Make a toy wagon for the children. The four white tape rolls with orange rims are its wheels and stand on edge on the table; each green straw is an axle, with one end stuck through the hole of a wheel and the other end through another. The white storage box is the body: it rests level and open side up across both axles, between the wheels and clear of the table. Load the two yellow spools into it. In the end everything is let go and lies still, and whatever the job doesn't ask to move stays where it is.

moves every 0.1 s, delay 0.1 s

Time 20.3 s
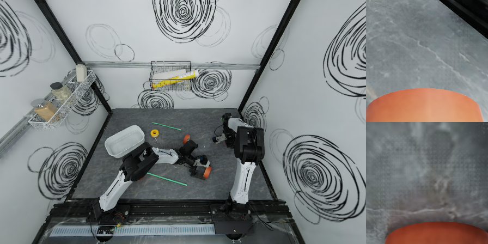C550 R587700372537593499500502600089 L538696318581537456452499412089

R499510504 L486494507500500500500
R498507503501500502500 L479482510501500499500
R498504502500500502460 L472479512
R498503501500500502460 L469475513
R496484503502500503460 L470473513504498502500
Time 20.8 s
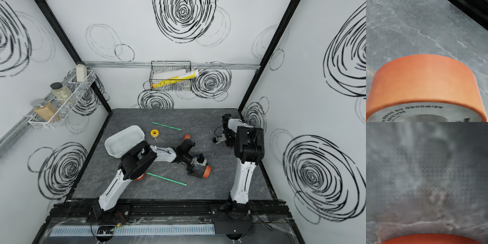C550 R588701372537593500500501600071 L533696322581538456452499412089

R494466505504501505460 L470477513506497504500
R485465503508503514460 L466485508509495509500
R477465504513505522490 L462491505512493514500
R469469501516507530490 L449497500516492521500
R463476497516509536490 L439499498520492526500
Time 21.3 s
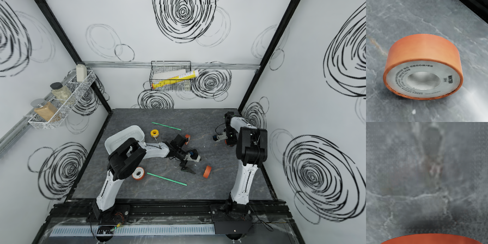C550 R585695372526597502503497600071 L523690325580546462455504411089

R459480496517509539490 L426499493522493533500
R458479498518509540490 L418499490524494538500
R457475500519509541490 L412498488523496542500
R457472502519509541490 L407497488521497544500
R457471501519508542490 L405497487519499545500
